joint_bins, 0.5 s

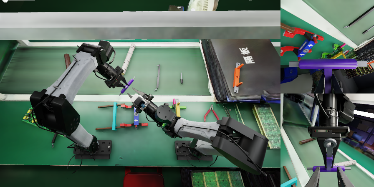R joints 58 84 22 65 10 -20, 238 53 220, 67 74 5, 69 -65 32, 31. L joints -15 102 91 -80 37 -56, 287 88 192, -18 -58 -80, 69 -65 32, 12. Camera 3 5 773, 38 2 -92, 1 -100 -2

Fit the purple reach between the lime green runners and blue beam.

125 142 143 125 124 128 82 128 128 128 128 128 128 0
